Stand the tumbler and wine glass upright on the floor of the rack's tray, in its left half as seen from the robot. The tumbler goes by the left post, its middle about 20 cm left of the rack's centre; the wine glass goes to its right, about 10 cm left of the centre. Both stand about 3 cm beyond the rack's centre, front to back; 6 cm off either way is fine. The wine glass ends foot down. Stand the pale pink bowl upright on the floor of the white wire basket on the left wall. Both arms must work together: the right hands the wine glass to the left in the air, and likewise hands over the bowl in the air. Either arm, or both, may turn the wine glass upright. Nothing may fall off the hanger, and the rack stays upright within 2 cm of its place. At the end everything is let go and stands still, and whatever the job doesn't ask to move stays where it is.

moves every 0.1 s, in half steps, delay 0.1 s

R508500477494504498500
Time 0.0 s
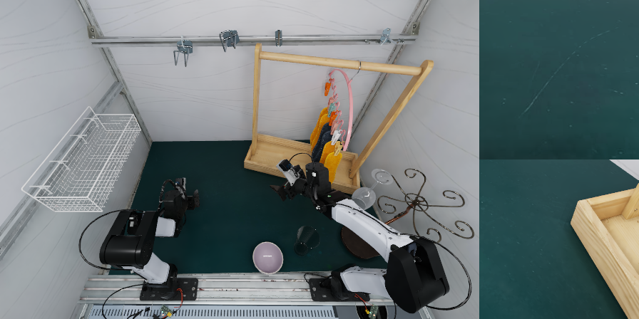C548 R536670374441546566567481572092 L435705382501546589600499499092

R517500455489506496500
R526498429483510494500
R531498411481512493500
R534508404475514493500
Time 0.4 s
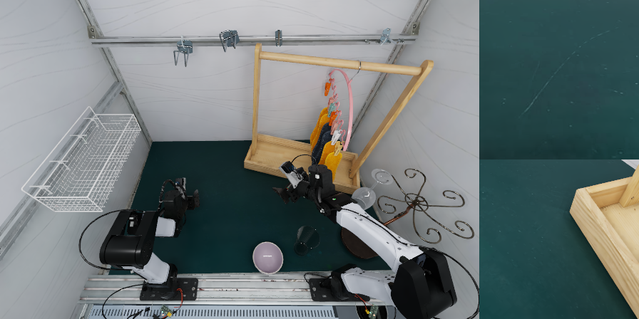C548 R539668369444549567568482571092 L435705382501546589600499499092

R530522426475514493500
R532528426473516492500
R534532421471516491500
R539526408471516491500
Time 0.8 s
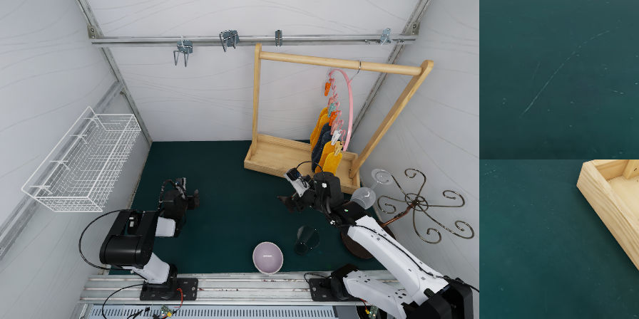C548 R542667357449555566571485568092 L435705382501546589600499499092

R534520425477514494500
R538524427475516493500
R539526423473516492500
R544522410473516492500
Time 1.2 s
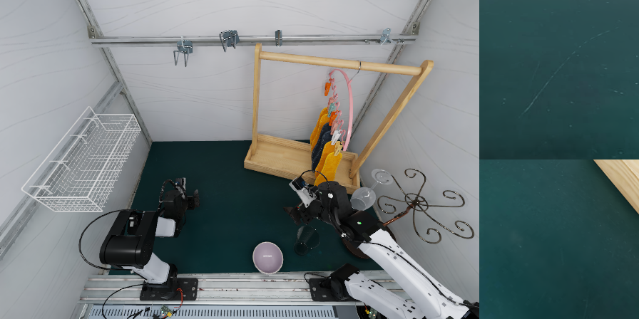C548 R546667346454562563575489566092 L435705382501546589600499499092

R535512428479514494500
R540510427479514494500
R542508426479516494500
R548506416479516494500
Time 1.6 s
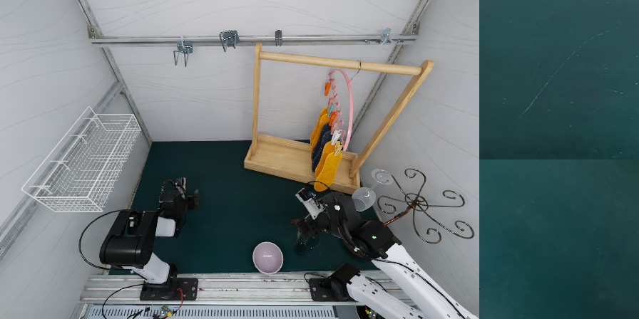C548 R551669334458569559577493563092 L435705382501546589600499499092

R540502432482514496500
R542502439484514496500
R539506446482512496500
R537506446484510496500
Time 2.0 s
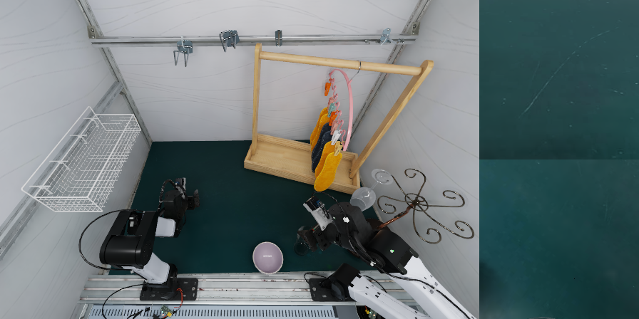C548 R555669324462574555580496560092 L435705382501546589600499499092

R535500451488508498500
R529498457490508498500
R526500465491508497500
R521498472492506497500
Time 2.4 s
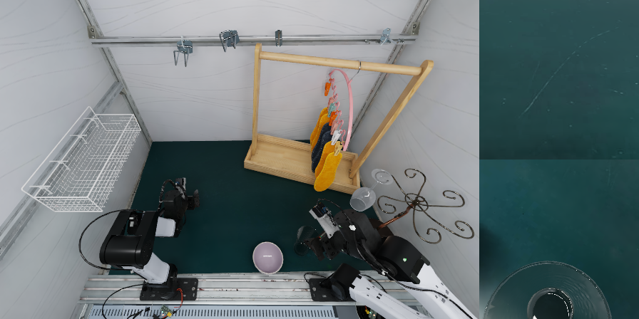C548 R559670317464577552581499559092 L435705382501546589600499499092

R522498476494508498500
R520496480496508500500
R518494479497506501500
R518494479497506501500
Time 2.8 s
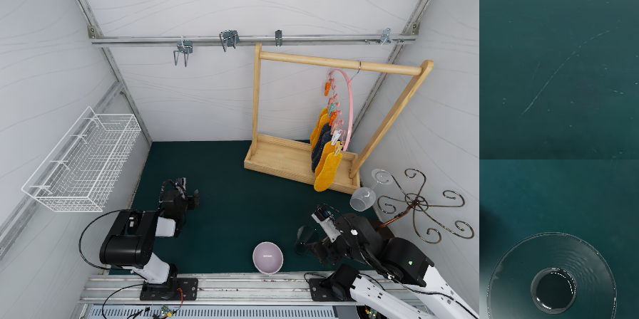C548 R561671314465580549582499558092 L435705382501546589600499499092

R514492484
R512494490
R510494495
R510492497
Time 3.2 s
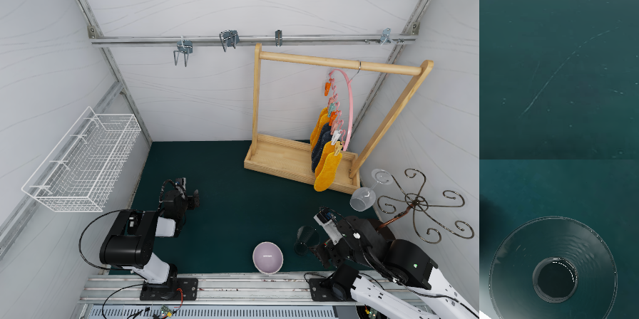C548 R562671312466580548582500558092 L435705382501546589600499499092

R507492498
R507492498
R505492498
R505492498
R505492498
R507492498
R507492498
R505492498
R506492496
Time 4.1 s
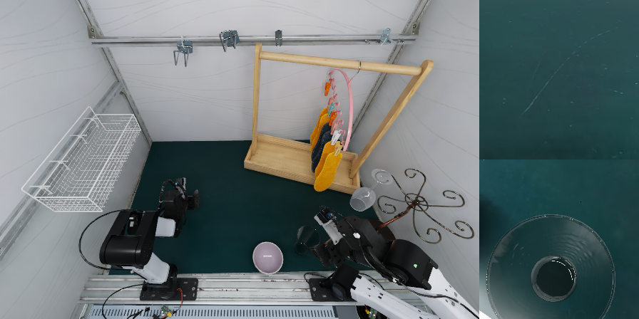C548 R562671312466581549582500557092 L435705382501546589600499499092

R504492495
R505492498
R505492498
R505492498
R504492495
R504492495
R505492498
R505492498
R507492498
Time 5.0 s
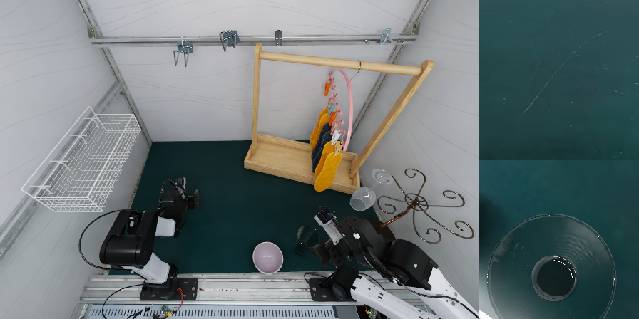C548 R562671312466581548582500557092 L435705382501546589600499499092

R505492498
R505492498
R505492498
R505492498
R497500508507502505500
R489508517510500508500
R473524537519498513500
R462536552525498518500
R459532549527494519500
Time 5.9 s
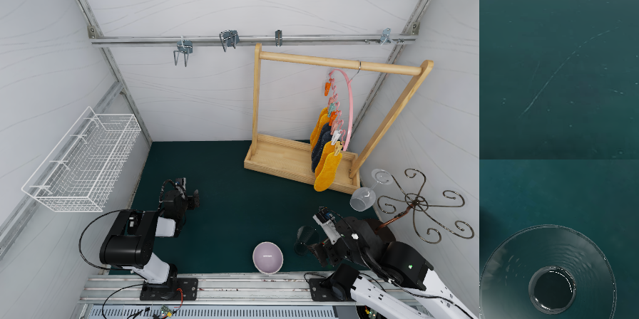C548 R561675314465578552583500556092 L435705382501546589600499499092

R461518543527494519500
R471514532527496519500
R479522522525498518500
R487520512520498514500
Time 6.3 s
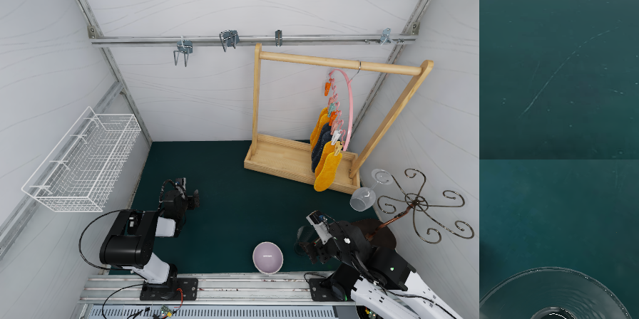C548 R557682319459570559582500557092 L435705382501546589600499499092

R490516511517500513500
R494510511514500509500
R495512509512502509500
R497512508510502508500
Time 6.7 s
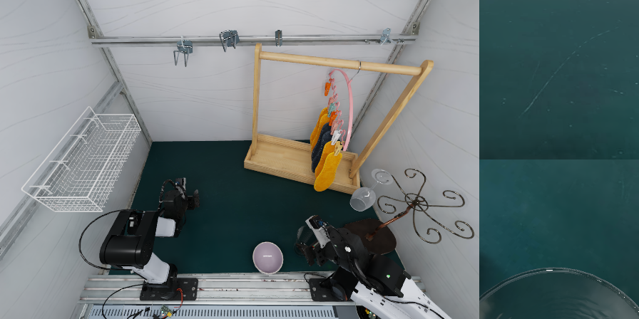C548 R556687320455564562581500558092 L435705382501546589600499499092

R497512508510502508500
R497506508509502505500
R497506508509502505500
R497508508509502505500
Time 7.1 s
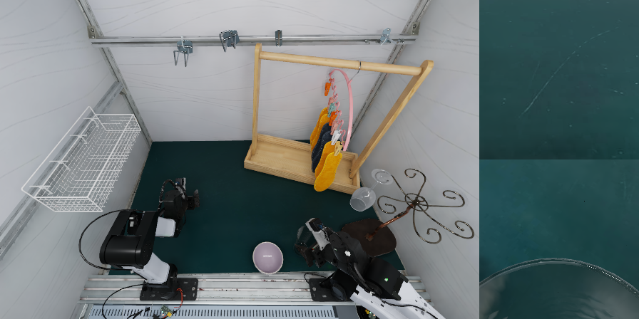C548 R556689320454562564581499558092 L435705382501546589600499499092

R498506506508502507500
R498502506507502505494
R498496506505502504494
R496496505505502504488
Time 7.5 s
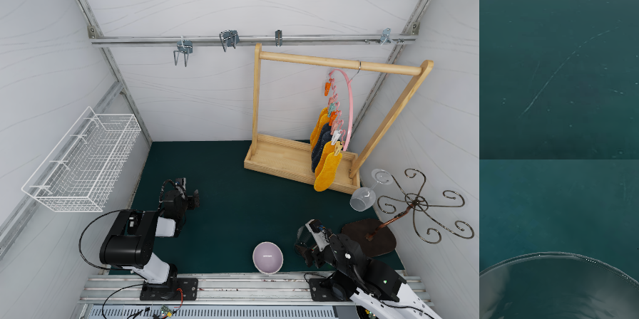C548 R556691320454560566581499558088 L435705382501546589600499499092

R499496504503502503488
R499496504503502503488
R499496504502502505488
R499496504502502505494
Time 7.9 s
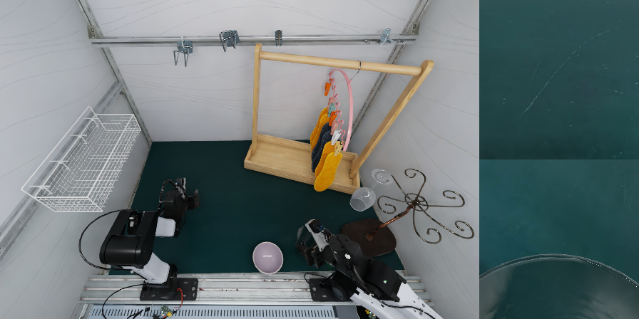C548 R556691320453559566581499559078 L435705382501546589600499499092

R499496504502502505494
R497496503502500505494
R497496503503500503504
R497496503
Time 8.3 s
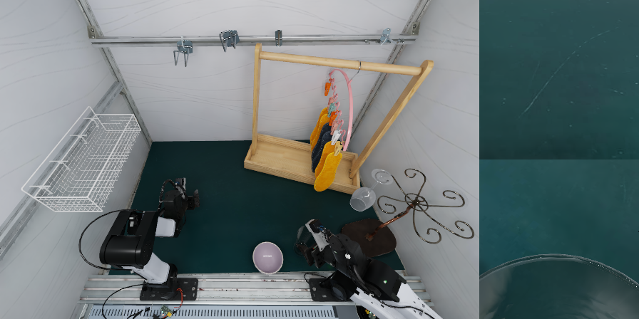C548 R556691320454559566581499558078 L435705382501546589600499499092

R497496503
R497496503
R497496503
R497496503
R499496504
R499496504
R499496504
R497496503
R497496503
R499496504
R499496504
R499496504
R497496503
R497496503
R499496504
R499496504
R499496504
R497496503
R499496504
R499496504
R499496504
R497496503
R493474506506502507500
R490450509509500510500
R491406514512502513500
R490362515513502516500
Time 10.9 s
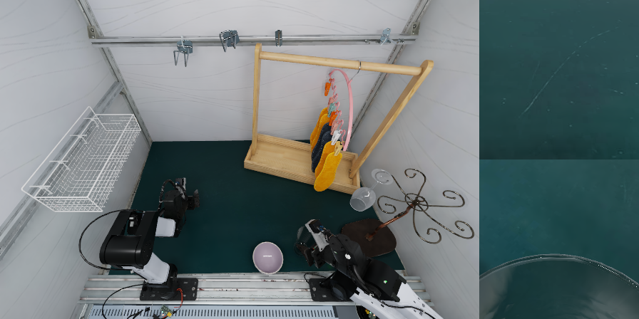C548 R556690320454560565581499559078 L435705382501546589600499499092

R481338534515504516500
R473340550516506514500
R468382569512508509500
R463412582511510506500
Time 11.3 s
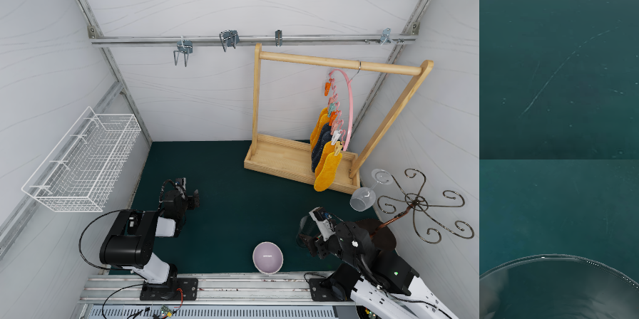C548 R555674324456560567583499555078 L435705382501546589600499499092

R463422595512512507500
R467424577517508511500
R467414584520508514500
R468412591522510515500
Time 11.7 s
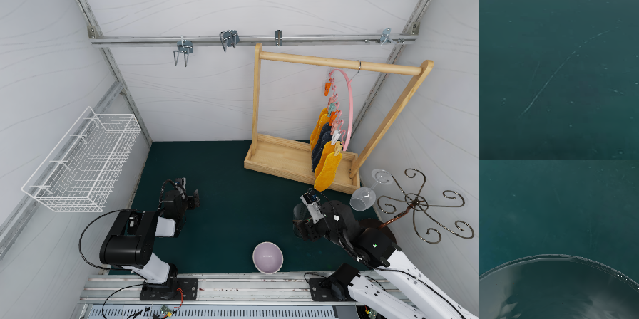C548 R552672334465567565587498550078 L435705382501546589600499499092

R468408603521512512500
R468416591521510512500
R473420590521510512500
R479422592522510510500
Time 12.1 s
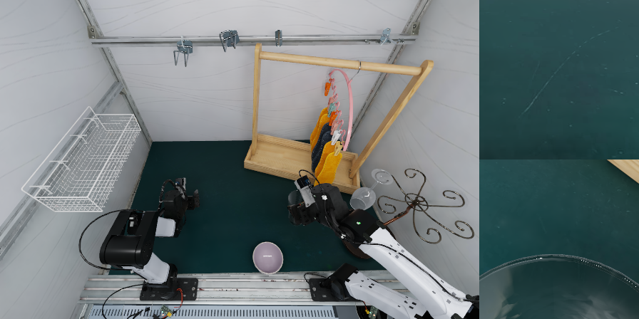C548 R549669346469569565589497545078 L435705382501546589600499499092

R477416609520514510500
R478422594522510510500
R479426592522510510500
R482428594523512508500
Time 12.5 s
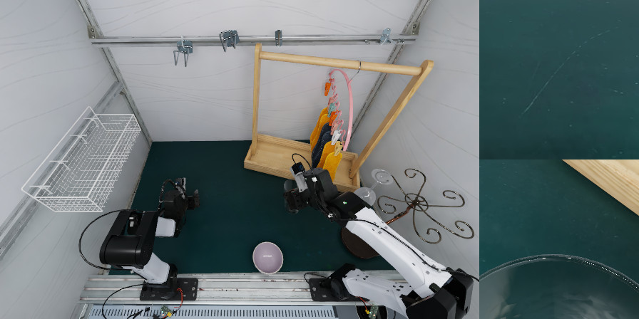C548 R547666357474570566592497540078 L435705382501546589600499499092

R479428609521514508500
R482430594521512508500
R484430594523512508500
R485432597523512508500
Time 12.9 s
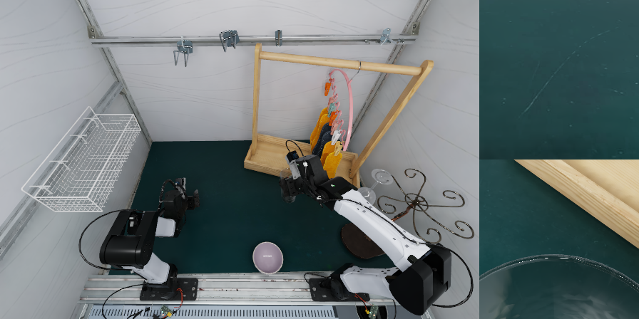C548 R545665369478571567593496536078 L435705382501546589600499499092

R482432611521514508500
R485438593521512508500
R486438591521512508500
R487440593521512508500
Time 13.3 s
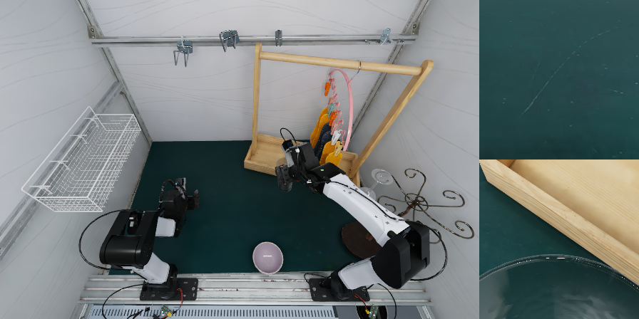C548 R543663381481571568595495532078 L435705382501546589600499499092

R485438610520514510500
R488446589520512510500
R490450586518510509500
R488450589521508508500
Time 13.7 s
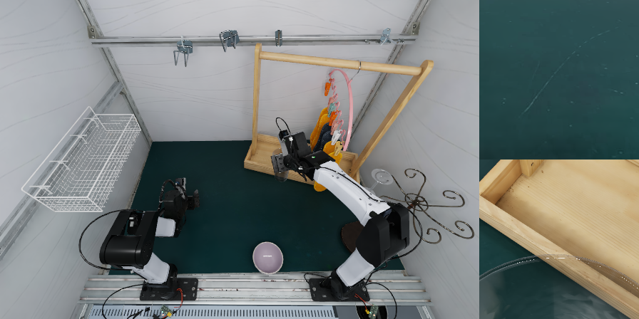C548 R541662393483570570596495528078 L435705382501546589600499499092

R486444608523510508500
R488448589521508508500
R491450588520506510500
R491448593522504510500
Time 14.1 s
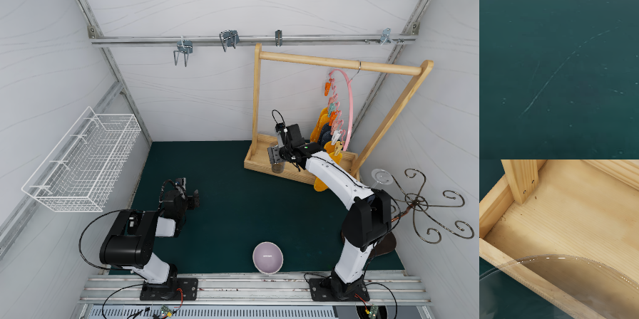C548 R539663405485569571597495526078 L435705382501546589600499499092

R488446607524504511500
R490452586522502510500
R490456584522498510500
R489454588522496510500
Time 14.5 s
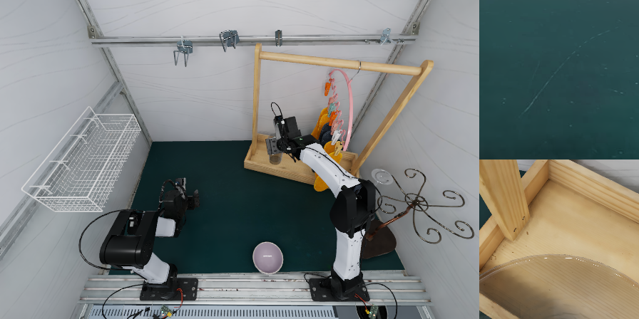C548 R538663417485567573597496523078 L435705382501546589600499499092

R489448605527494512500
R492448585526494512500
R498456580524492509500
R497456588528490510500
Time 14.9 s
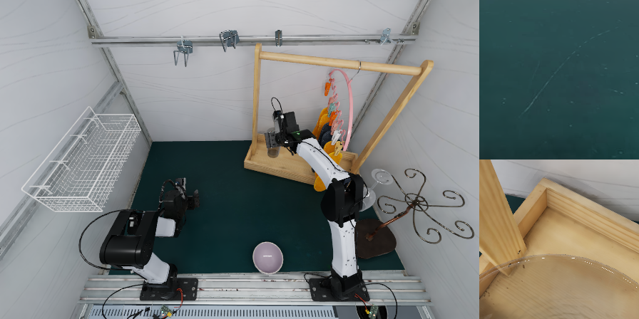C548 R538664429483564575597498524078 L435705382501546589600499499092

R495452599532488512500
R493472589528490510500
R489482577524492509500
R481482563525492507500
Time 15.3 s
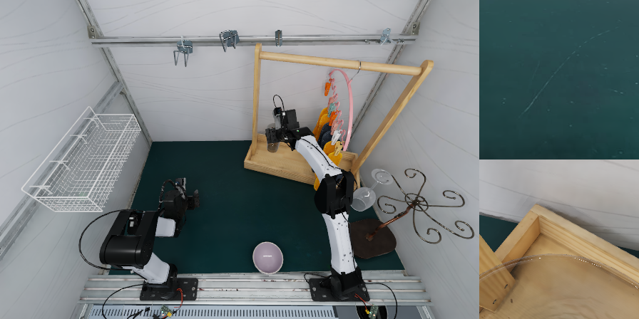C548 R539668440480561577596499527078 L435705382501546589600499499092

R478476554525494507500
R481464546525494507500
R481452544527496508500
R482444542527496508500
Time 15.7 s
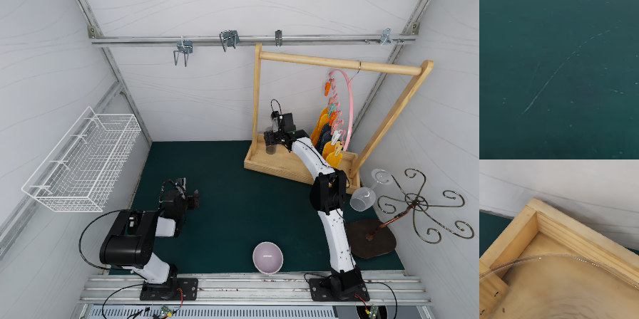C548 R538677445478562575596499528078 L435705382501546589600499499092

R483444541527496508500
R484446539524498509500
R485450535523498508500
R486452533523498508500
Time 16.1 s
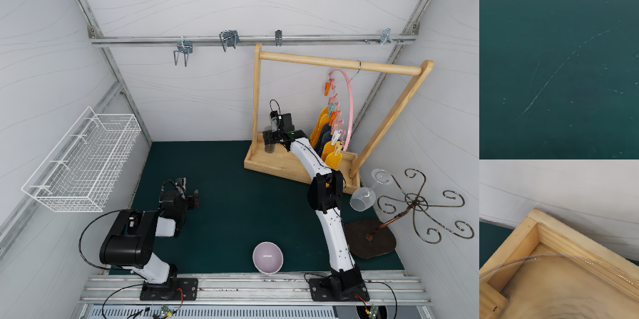C548 R537677448478560577596499529078 L435705382501546589600499499092

R487456529521498508500
R488454526521498508500
R488448526521498508500
R489442524523498508500
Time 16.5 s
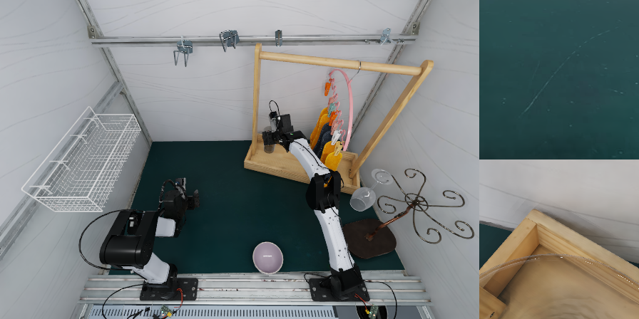C548 R537679449478560577596499529078 L435705382501546589600499499092

R489440524523498508500
R490442522521498508500
R490442522521498508500
R490442522521498508500
R490442522521498508500
R490442522521498508500
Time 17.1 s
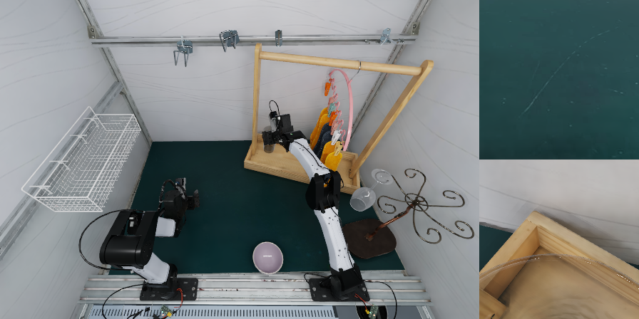C548 R537679449477560577596499529078 L435705382501546589600499499092

R491448518519498507500
R493456519517498506500
R494458517517498506500
R494458517518498504500
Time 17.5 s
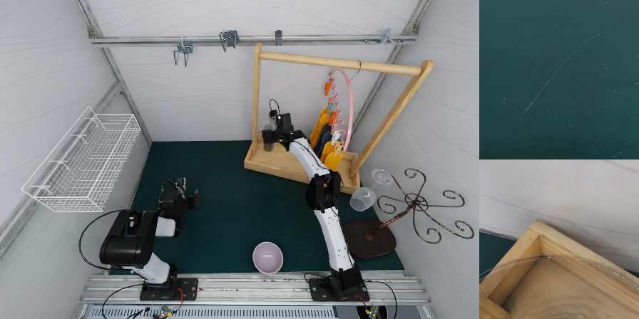C548 R536677450477558578596499529078 L435705382501546589600499499092

R494458517518500504500
R494460515516500504500
R495462513516500504500
R495464513514500503500
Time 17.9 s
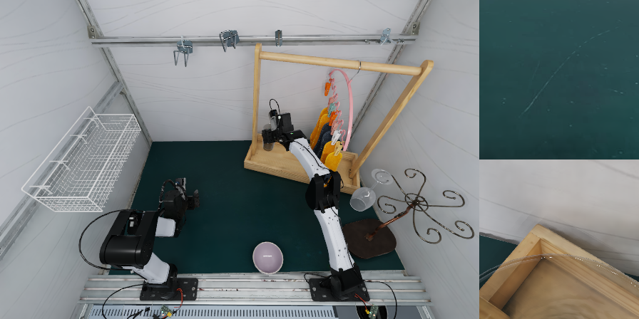C548 R536677450476557578596499530078 L435705382501546589600499499092

R494472515513498505500
R494478517515498506500
R491490518515498506500
R491502518515498506500
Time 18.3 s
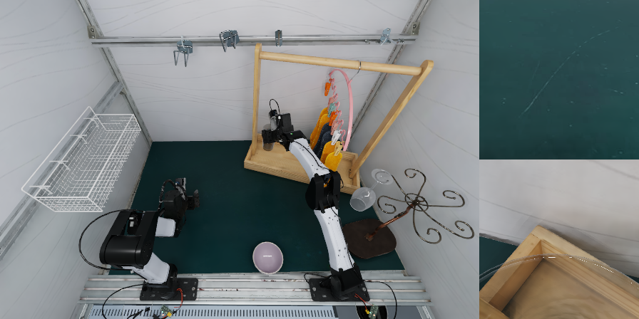C548 R536678451476557579595499530078 L435705382501546589600499499092

R492500516513498505500
R494490517516498504500
R494492515513498505500
R495510509509498503500
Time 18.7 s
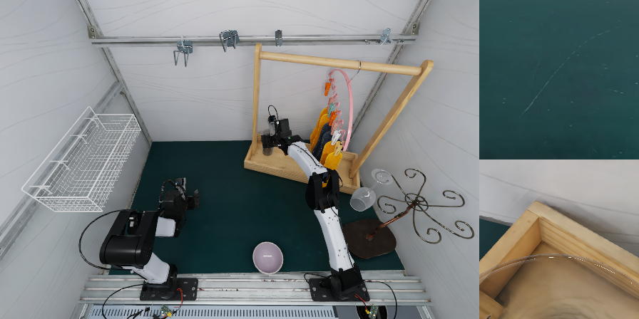C548 R536686451476559577595500530078 L435705382501546589600499499092

R497518503504498501500
R497516501502500501500
R498512499502500501514
R498512499500500500514
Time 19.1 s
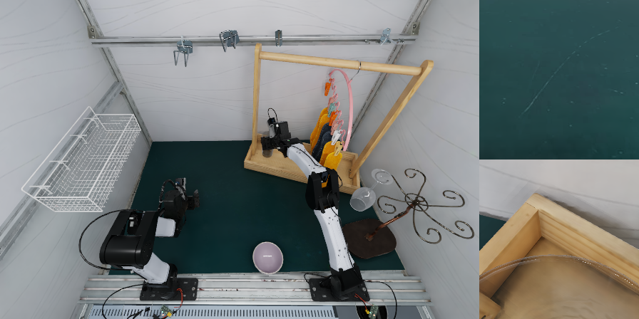C548 R536689451476559577595500530080 L435705382501546589600499499092

R501510496498500499510
R501502496
R504488482
R507472470
R516450440498498499494
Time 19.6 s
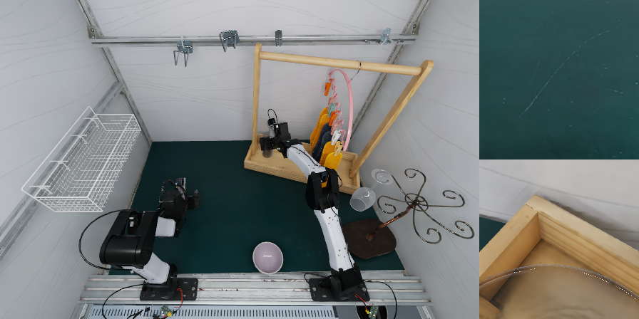C548 R536691451476559577595500530091 L435705382501546589600499499092

R524418419500500500494
R517408408502496501488
R509412414502494501488
R502442420498492499488
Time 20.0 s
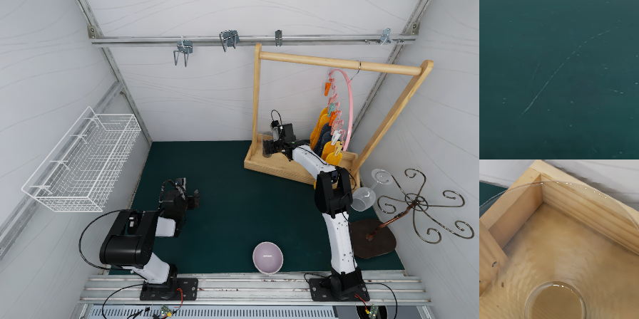C548 R539684439476562575595500530079 L435705382501546589600499499092

R499484412489490496488
R495510404481488495488
R490518394477484494488
R489510415481486495488
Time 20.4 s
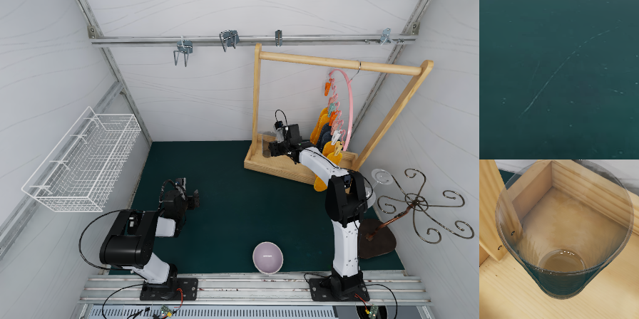C548 R540679427475564573594500533061 L435705382501546589600499499092

R490504411483486494492
R493506404481486493500
R495514387477484492500
R494510408481486493500
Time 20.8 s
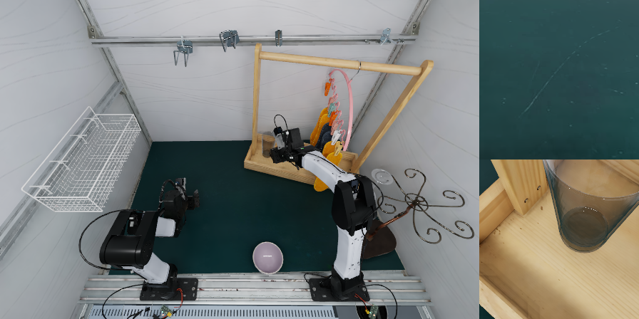C548 R539679416472569567592500538051 L435705382501546589600499499092

R494512406481484495500
R496518402481484495500
R497524386477482494500
R497518405481486493500
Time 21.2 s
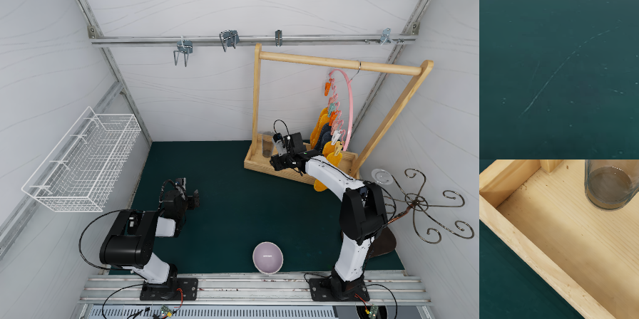C548 R538680404470574561590501544051 L435705382501546589600499499092

R495514404483484494500
R496518401481484493500
R500524385477482494500
R499520404481486495500
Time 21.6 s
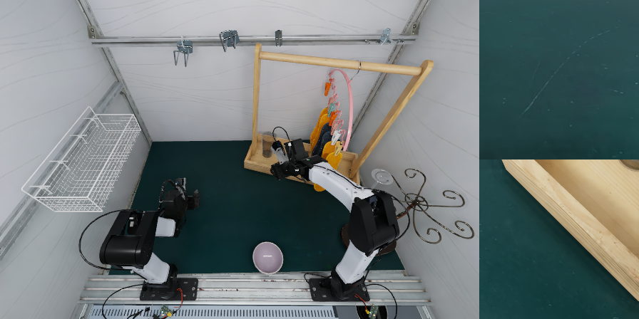C548 R537680392467577555587501550051 L435705382501546589600499499092

R500520402481486495500
R500524397481484495500
R501528383479482494500
R502524403481484495500
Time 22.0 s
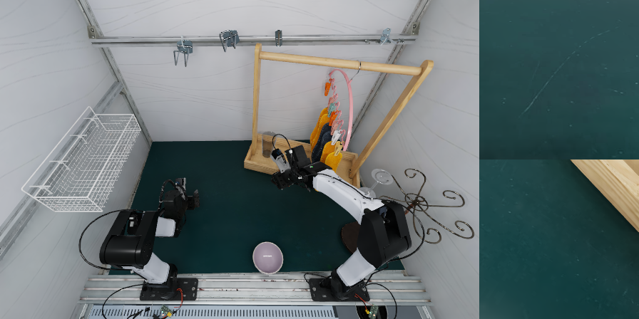C548 R537681380465580549583503555051 L435705382501546589600499499092

R504522403481484495500
R503526399481484495500
R503532382477482494500
R503526399481484495500
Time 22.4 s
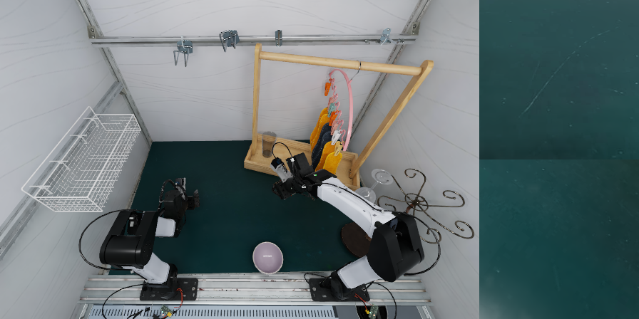C548 R536682369463583542579505561051 L435705382501546589600499499092

R505524401481484495500
R508530398481484495500
R508534381477482494500
R509530401479484494500
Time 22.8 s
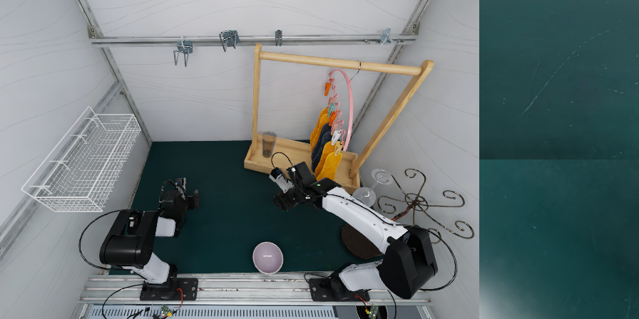C548 R536683357460584536575507566051 L435705382501546589600499499092

R509528401481484495500
R510532397479484494500
R512536381477482494500
R513528400479486494500
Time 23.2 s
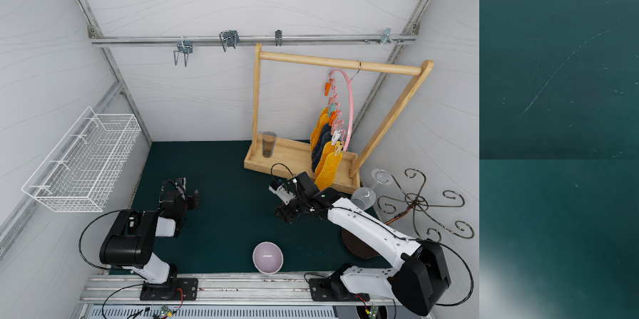C548 R535685345458586530569509571051 L435705382501546589600499499092

R517530404478486496500
R516532406478488496500
R517534402479486494500
R517530408479488494500
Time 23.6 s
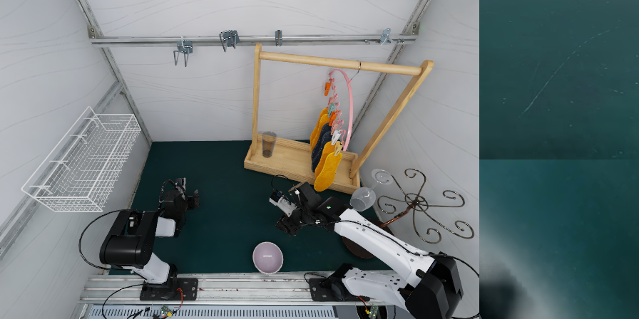C548 R535686333456586523563512576051 L435705382501546589600499499092

R518528423481492495500
R519530432479494494500
R518528440481496493500
R516526444481496493500
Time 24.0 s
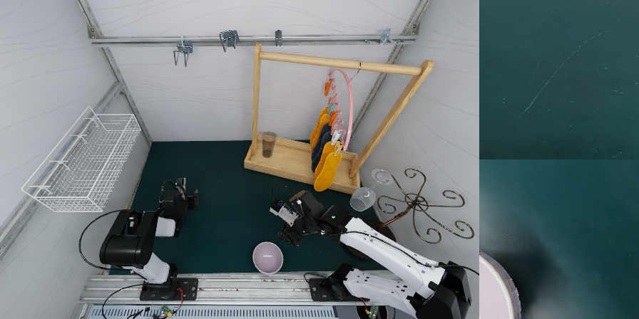C548 R535687326454587519559514579051 L435705382501546589600499499092

R517524449483496494500
R518526451483496494500
R520526452484498492500
R518526451484496492500
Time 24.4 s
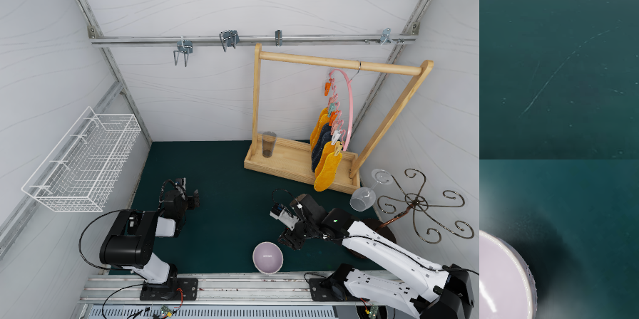C548 R535687322453587516557516580051 L435705382501546589600499499092

R518524458484498492500
R520524465486500493500
R520524469486500493500
R519522471486500493500
